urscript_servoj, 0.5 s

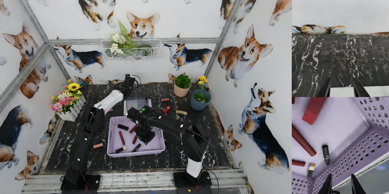R joints 49 103 84 -75 -9 95, 180 -45 115, -16 4 -99, -69 -72 8, 30. L joints -27 141 125 -29 -21 -19, 596 66 116, 76 2 -65, 2 -100 -1, 36. Camera -129 -44 889, 64 -2 -77, -3 -100 0
servoj([0.8578, 1.7942, 1.4682, -1.3039, -0.1549, 1.6638]) # right
rq_move(173) # right
servoj([-0.4664, 2.4593, 2.1840, -0.5000, -0.3727, -0.3336]) # left
rq_move(156) # left

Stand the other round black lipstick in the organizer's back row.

servoj([0.8673, 1.9312, 1.5386, -1.2525, -0.1501, 1.6820]) # right
rq_move(175) # right
servoj([-0.3857, 2.4454, 2.1661, -0.4610, -0.3769, -0.3345]) # left
